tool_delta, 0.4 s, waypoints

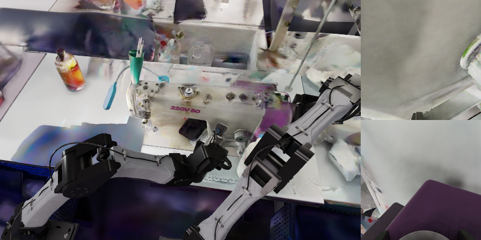R 364 660 485, -16 85 50, -15 48 -86, 62. L 131 743 431, 49 40 77, 84 0 -54, 0. Camera 809, 0 82 58, 100 0 0

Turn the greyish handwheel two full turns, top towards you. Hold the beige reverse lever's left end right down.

R497493496540499489488 L494501501499498500500
